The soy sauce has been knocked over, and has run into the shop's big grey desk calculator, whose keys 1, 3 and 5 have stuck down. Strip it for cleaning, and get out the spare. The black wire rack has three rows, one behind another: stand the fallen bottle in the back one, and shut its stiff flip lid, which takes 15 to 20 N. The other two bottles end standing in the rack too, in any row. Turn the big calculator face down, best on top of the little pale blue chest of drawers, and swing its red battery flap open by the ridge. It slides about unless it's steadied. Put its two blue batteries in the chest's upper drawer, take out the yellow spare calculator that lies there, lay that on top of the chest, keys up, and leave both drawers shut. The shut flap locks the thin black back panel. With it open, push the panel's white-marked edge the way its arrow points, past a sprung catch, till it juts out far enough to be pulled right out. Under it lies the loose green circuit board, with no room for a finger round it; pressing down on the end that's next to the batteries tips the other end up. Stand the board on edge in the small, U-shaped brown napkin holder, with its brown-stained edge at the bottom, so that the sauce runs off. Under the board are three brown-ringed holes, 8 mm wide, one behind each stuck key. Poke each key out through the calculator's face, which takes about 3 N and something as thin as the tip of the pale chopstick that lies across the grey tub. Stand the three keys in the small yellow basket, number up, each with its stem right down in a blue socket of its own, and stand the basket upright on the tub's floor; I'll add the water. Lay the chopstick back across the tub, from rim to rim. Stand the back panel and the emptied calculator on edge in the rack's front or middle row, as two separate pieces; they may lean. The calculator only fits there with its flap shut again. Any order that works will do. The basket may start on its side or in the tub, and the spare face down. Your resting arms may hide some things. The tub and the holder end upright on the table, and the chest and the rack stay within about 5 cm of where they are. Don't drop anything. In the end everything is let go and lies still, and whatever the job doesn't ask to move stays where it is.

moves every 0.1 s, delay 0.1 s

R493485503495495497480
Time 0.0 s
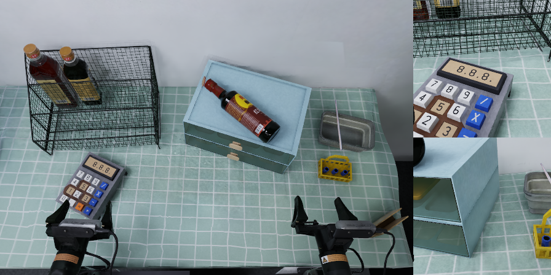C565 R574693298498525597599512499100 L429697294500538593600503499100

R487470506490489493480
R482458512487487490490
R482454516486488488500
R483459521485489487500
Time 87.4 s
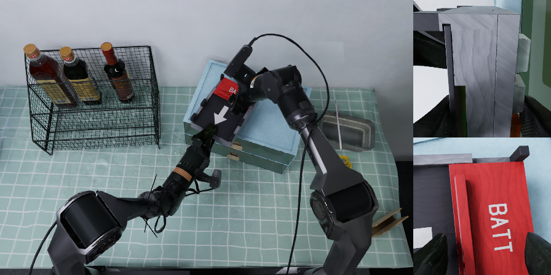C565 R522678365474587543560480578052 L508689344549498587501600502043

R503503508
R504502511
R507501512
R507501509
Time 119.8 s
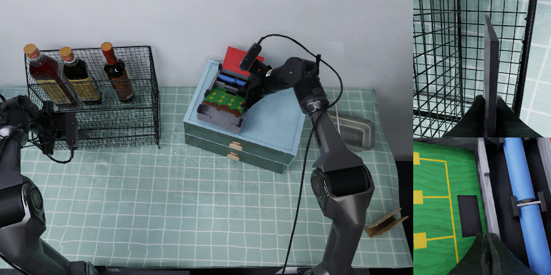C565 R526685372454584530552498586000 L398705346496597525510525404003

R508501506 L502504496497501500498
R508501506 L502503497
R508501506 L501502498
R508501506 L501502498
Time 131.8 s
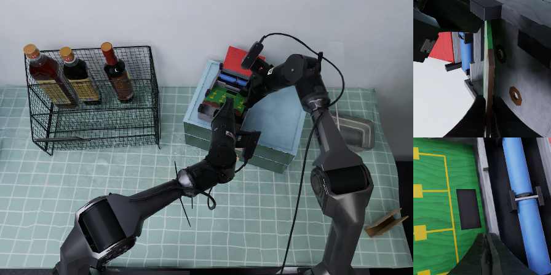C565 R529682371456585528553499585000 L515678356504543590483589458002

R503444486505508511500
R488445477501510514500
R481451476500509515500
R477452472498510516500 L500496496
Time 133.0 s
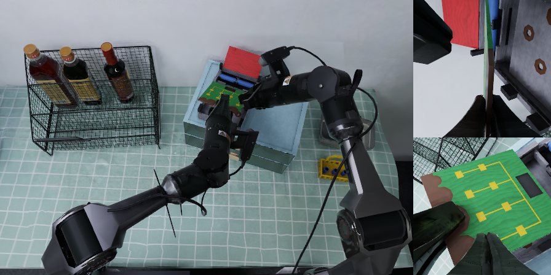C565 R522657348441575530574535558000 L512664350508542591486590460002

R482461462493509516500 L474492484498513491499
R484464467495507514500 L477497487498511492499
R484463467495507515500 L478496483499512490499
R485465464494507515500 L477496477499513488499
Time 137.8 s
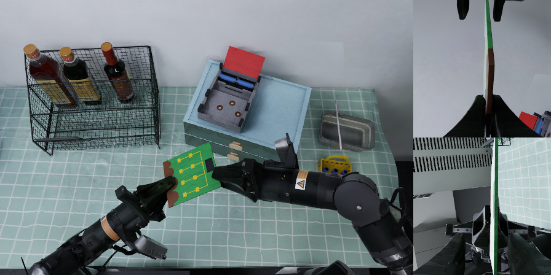C565 R508637294413543523541590487029 L487650295577469555544589488002

R491514506498501498500
R491514506498501498500
R491514506498501497500
R491514506498501497500
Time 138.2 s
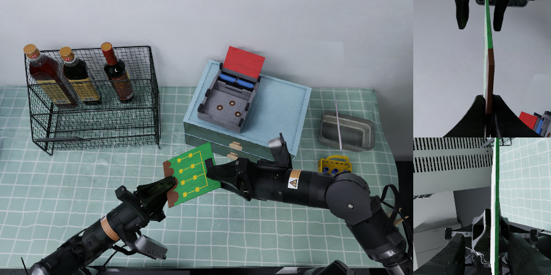C565 R506638294412543522541590487029 L487650295577469555544589488002

R494513506498501498500
R496511505498501498500
R498510504
R498509503
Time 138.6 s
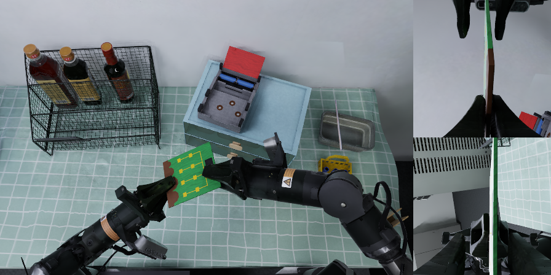C565 R504640295413543523541590486029 L487650295577469555544589488002

R499509503
R499509502
R499507502
R499505501
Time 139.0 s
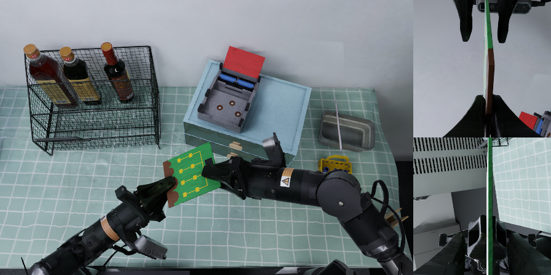C565 R504641296413544522542590486029 L487650295577469555544589488002

R500503501
hold
hold
R500500500500500500470
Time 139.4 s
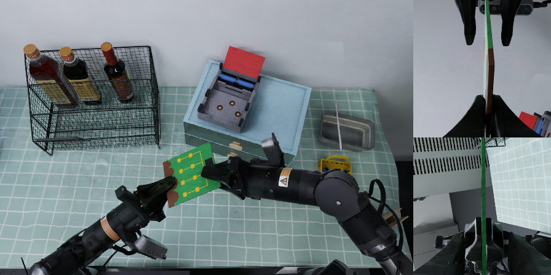C565 R504642296414545522543589485029 L487650295577469555544589488002

R500500500500500500470
R500500500500500500485
hold
hold
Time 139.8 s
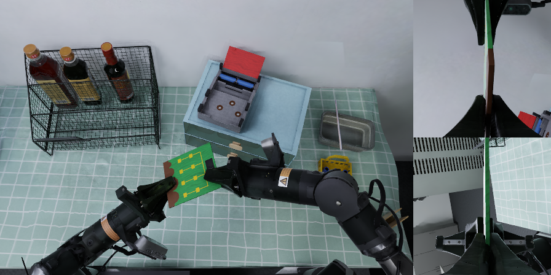C565 R504642296414545522543589485002 L488650294578470555544589487002

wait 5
L500499500500500500540
L500500500500500500540
L500501500500500500540
L500500500500500500540
L487506495497500500533
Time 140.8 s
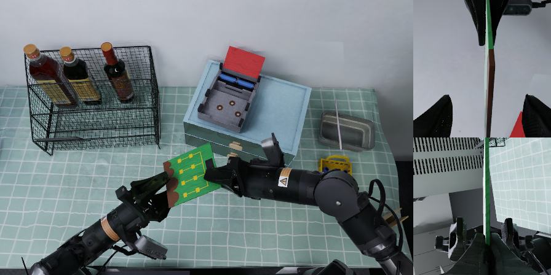C565 R504642296414545522543589485002 L488650294578469555544589487055

L475513490494499501517
L474517489494500502500
L487517503487500503500
L498512519482500503500
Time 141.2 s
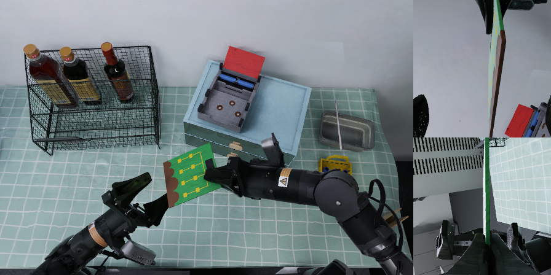C565 R504642296414545522543589485002 L481651292577471557546587484080

R514504504502503496498 L505509528479499502500
R528508509504505492498 L507507531481497502500
R539510512506506489498 L508508530482497502500
R544511509506507487498 L510509529483497502500
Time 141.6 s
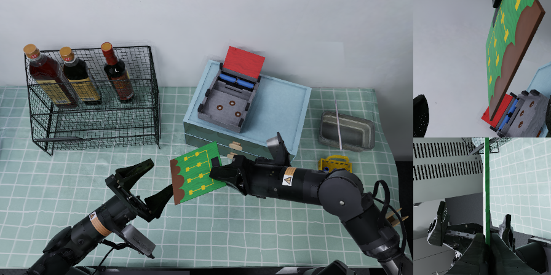C565 R508644298416549526546587484002 L482653300576483562546582467080

R546512506506506486498 L510509528482497501500
R546513504505507486498 L511510527483497502500
R545515506505508486498 L511510527483496501500
R544516508504509486498 L511511526483496502500
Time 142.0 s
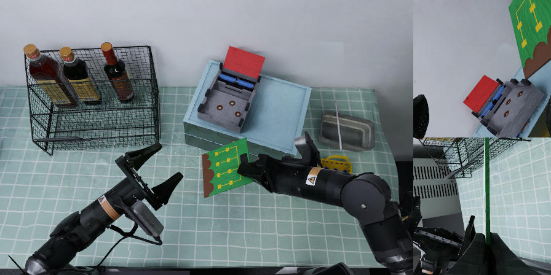C565 R522647301426558535556581484002 L485655309575494566547575453080

R543516510504509486498 L511511525483495502500
R542517513503510487498 L511511524483494501500
R541517516503511488498 L511513523483495501500
R539517518503511488498 L511512523484494501500
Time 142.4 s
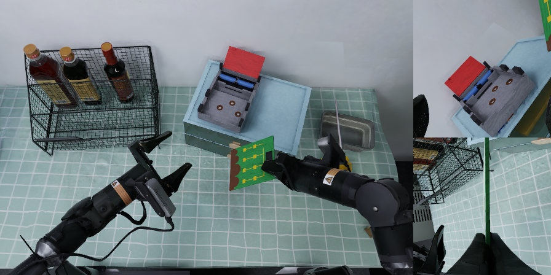C565 R535652305439566544564574479002 L489658317571508570549565442080

R540517517502512489498 L511512522484494500500
R541517518502512489498 L512513521484494501500
R543516518503513489498 L512513520484494501500
R544516517502512488498 L512514519484493501500
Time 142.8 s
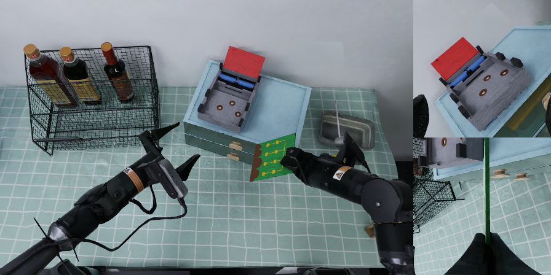C565 R548658311453572552568567470002 L493661324567519571554553434080

R545516515501512488498 L512515517484493502500
R545516513501512488498 L512516516485493502500
R546517510500512488498 L512515516485492501500
R547517508500512488498 L512516514486492502500
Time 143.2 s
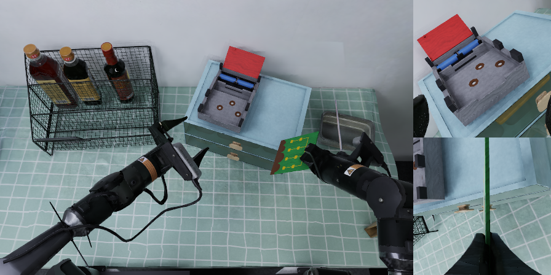C565 R561663315468576557571559461002 L498665330562531572560540430080

R547516506499512488498 L512516514486491502500
R547516503499511488498 L512516512486491502500
R547515501498511488498 L512516511486491501500
R547515499498511488498 L512516510486491501500
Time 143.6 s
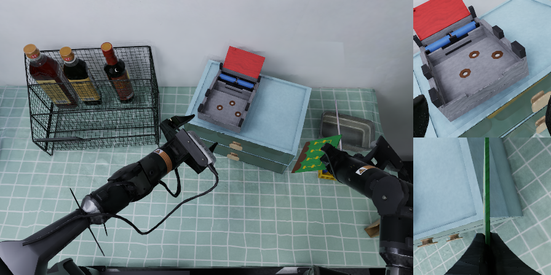C565 R575669316485579559571550450002 L502670334556543571566529431080

R547515495497511488498 L512517508486490501500
R548514492496510488498 L513518506486490502500
R548514490496510489498 L512518506486490502500
R546514488495510489498 L512518504487490503500
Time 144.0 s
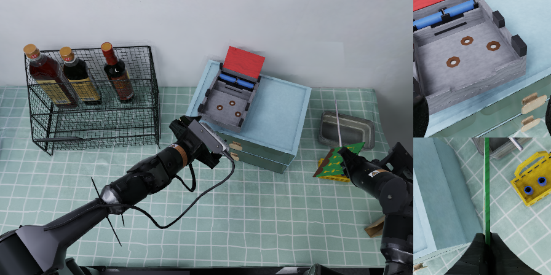C565 R589674315501583556569541440002 L507675337549553569574517435080

R545514486495510489498 L512518503487490503500
R545513484495510489498 L512518501487489502500
R544513480494509489498 L511518499488489502500
R542513478493509489498 L511519498488488503500
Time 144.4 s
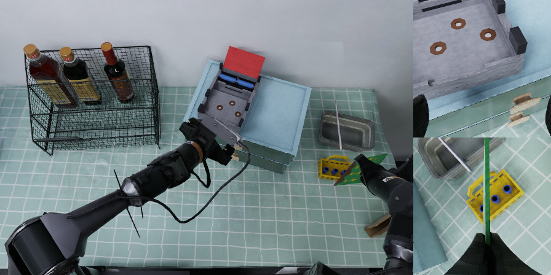C565 R604679309517585550564529429002 L513682338540565565581508442080

R541513476493509489498 L511519497488488503500
R540512474492509490498 L510519495489488504500
R539511472492508490498 L510519493489487504500
R536510472492507491498 L509517493490488504500
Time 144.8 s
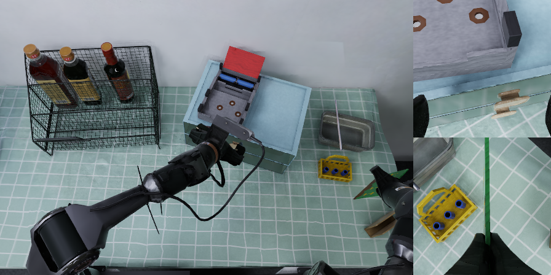C565 R615683303528586542559519421002 L517688337531572561587503452080

R526507479494505493498 L505512495493491503500
R521506481495504494498 L503510495494493503500
R518505482495504495498 L502509495495493503500
R517504483495504495498 L502508494496494503500
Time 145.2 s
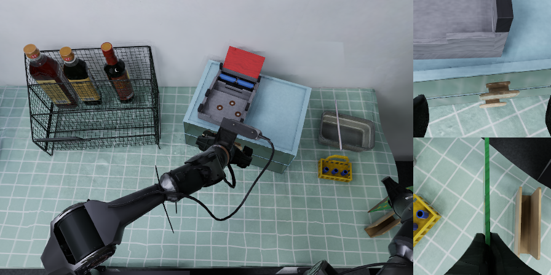C565 R622686296535587534554511417002 L520692335524578558592500461080

R516503485496503495498 L502507494497494503500
R514503487496502496498 L501506495497495503500
R512503489497502496498 L500504497498496503500
R510502490497501496498 L499503498499497503500
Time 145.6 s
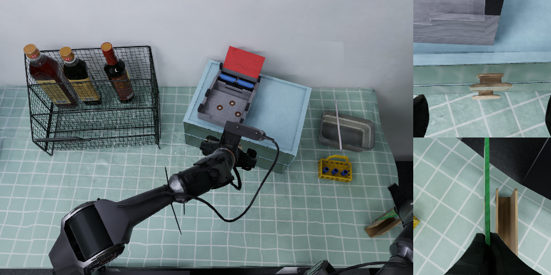C565 R626687292539587530551506414002 L521695333520581555594499467080

R510502491497501497498 L499503497498497503500
R510501491497501497498 L499503497498497503500
R510501491497502497498 L499503497499498503500
R508500493498501497498 L498502498499498503500
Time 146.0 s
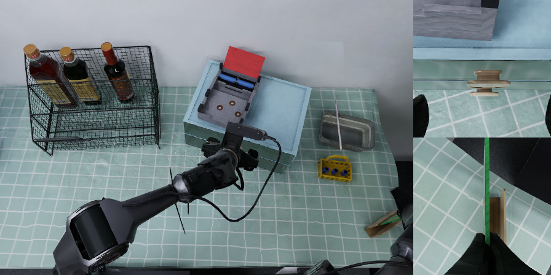C565 R628688289541587527550503413002 L522696333518582554595499470080

R506500495499501497498 L498501498500499503500
R504500497 L497499499
R504499498 L497499499
R504498498 L497499500
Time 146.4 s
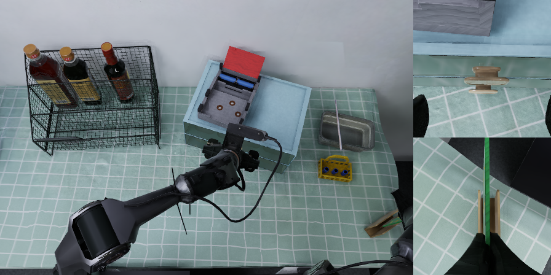C565 R629689289542587526549502413002 L522697332517583554596499471080

R503498498 L497499500
R503498498 L498499500
R502499499
hold
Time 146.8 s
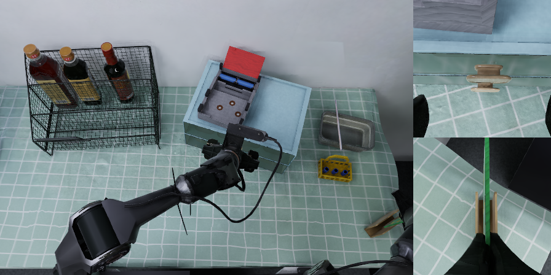C565 R629689288543587525550501413002 L522696332516583554596501471080

hold
hold
hold
R498511499500499501498 L502509506500500500482
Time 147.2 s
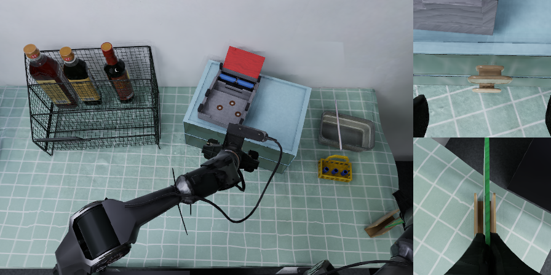C565 R630689288543587525549501413002 L522696332515583554596501471080

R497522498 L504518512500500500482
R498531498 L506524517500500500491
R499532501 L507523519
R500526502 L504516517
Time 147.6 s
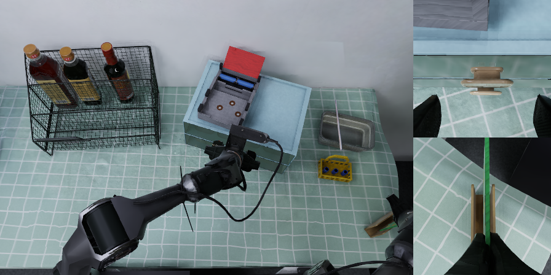C565 R629696287543587525549501413002 L523703334514583553595503470063

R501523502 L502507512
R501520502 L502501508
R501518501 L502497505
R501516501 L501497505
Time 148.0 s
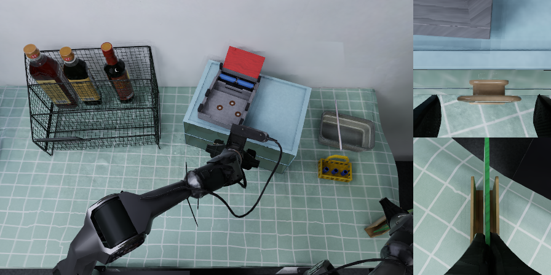C565 R629704287543587526550501413002 L524706337514583553595503470063

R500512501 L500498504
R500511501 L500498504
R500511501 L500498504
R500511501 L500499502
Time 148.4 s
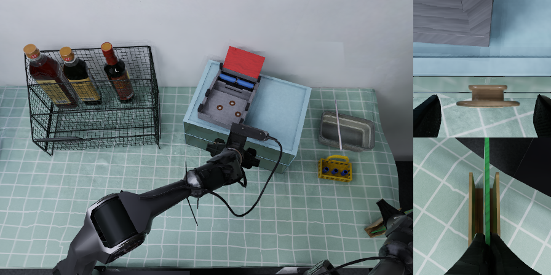C565 R629706287543586526550501413002 L524706337515583554595503470063

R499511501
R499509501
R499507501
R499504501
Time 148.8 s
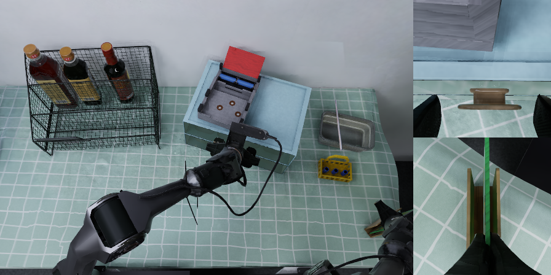C565 R629709287543586526549501413002 L524706338515583554596502471063

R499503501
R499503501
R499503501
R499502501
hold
